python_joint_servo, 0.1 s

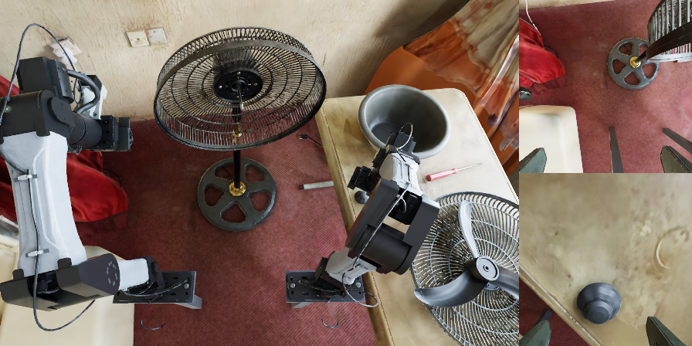R joints -30 91 55 -45 0 0, 259 -376 44, 14 -8 -99, -49 -87 0, 78. L joints 14 78 99 -85 5 11, 273 283 302, 46 2 -89, 3 -100 0, 92. Camera -99 -42 842, 47 -1 -88, -1 -100 1
right.servo_j([-0.519, 1.586, 0.963, -0.784, -0.001, -0.005])
right.gripper.move(0.078)
left.servo_j([0.243, 1.357, 1.734, -1.483, 0.090, 0.189])
left.gripper.move(0.092)

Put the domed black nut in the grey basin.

right.servo_j([-0.522, 1.627, 0.916, -0.710, -0.003, -0.014])
